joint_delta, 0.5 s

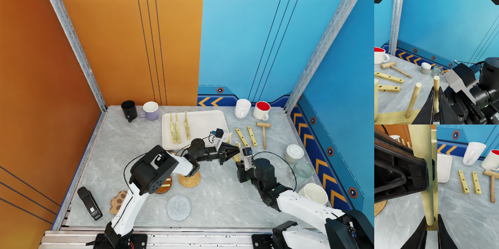R joints 22 66 18 18 2 1, 307 -188 89, 81 28 -51, 33 -94 1, 18. L joints -44 130 70 68 40 -27, 330 -167 167, 10 -99 11, -93 -5 37, 8. Camera -129 51 874, 65 0 -76, 0 -100 0

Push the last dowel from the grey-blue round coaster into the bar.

R500500500500500500482 L495527492517496509492
